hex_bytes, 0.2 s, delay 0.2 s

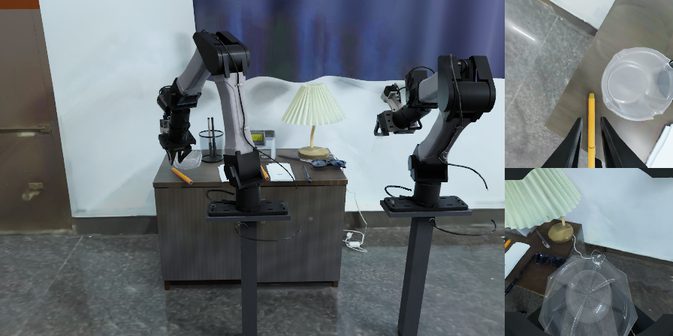R 410 378 1329, -25 59 77, 96 1 30, 60. L -250 471 1338, -20 92 33, 85 -1 53, 27. Camera 691, 0 35 94, 100 1 0

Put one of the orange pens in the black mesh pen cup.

80080080080080080077D7C17FB8B07B4800802B3A
